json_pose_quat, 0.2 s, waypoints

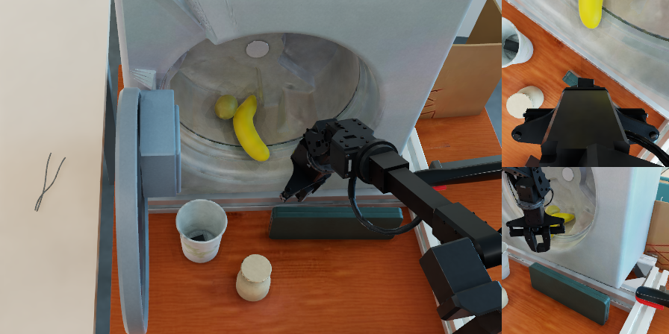R 270 84 130, 20 10 -97, 61 -79 5, 18. Camera -207 247 842, 58 -10 -81, -6 -99 9
{"arm": {"position": [0.270, 0.084, 0.130], "rotation": [0.013, -0.941, -0.320, -0.112], "gripper": 0.018}}

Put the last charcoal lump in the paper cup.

{"arm": {"position": [0.267, 0.113, 0.127], "rotation": [0.024, -0.928, -0.357, -0.100], "gripper": 0.003}}
